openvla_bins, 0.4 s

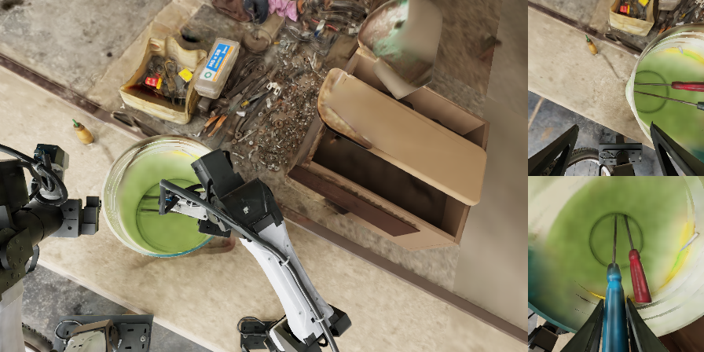R -124 82 655, -43 17 89, 16 -95 25, 27. L -363 51 548, -17 -16 97, 98 8 19, 92. Camera 908, 22 -32 -92

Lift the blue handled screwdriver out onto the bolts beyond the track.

147 128 97 165 135 123 0 128 128 128 128 128 128 255
